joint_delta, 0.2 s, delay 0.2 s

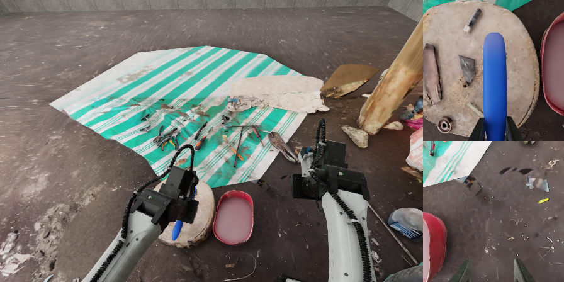R joints -21 70 74 -68 -6 -11, 264 -282 234, 45 -6 -89, -14 -99 -1, 40. L joints -27 69 63 -59 -5 -4, 253 88 184, 40 -12 -91, -36 -93 -4, 20. Camera -41 4 813, 68 -3 -73, -7 -100 -3

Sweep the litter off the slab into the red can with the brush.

R500500500500500500499 L793545489555589783480
